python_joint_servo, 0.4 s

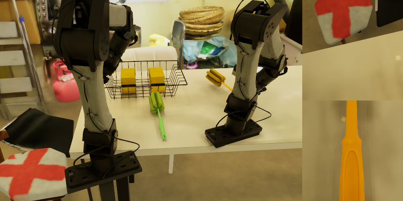R joints -67 78 30 -31 -31 -71, 164 -393 33, 54 5 -84, 12 -99 1, 18. L joints -32 84 70 -78 -32 -92, 248 182 176, 26 47 -84, 87 -50 -1, 77. Camera -505 286 557, 79 -32 -53, -37 -93 0
right.servo_j([-1.170, 1.355, 0.522, -0.547, -0.545, -1.245])
right.gripper.move(0.018)
left.servo_j([-0.555, 1.461, 1.219, -1.363, -0.564, -1.609])
left.gripper.move(0.077)

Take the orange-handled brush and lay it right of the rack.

right.servo_j([-1.182, 1.404, 0.478, -0.476, -0.553, -1.221])
right.gripper.move(0.000)
left.gripper.move(0.079)
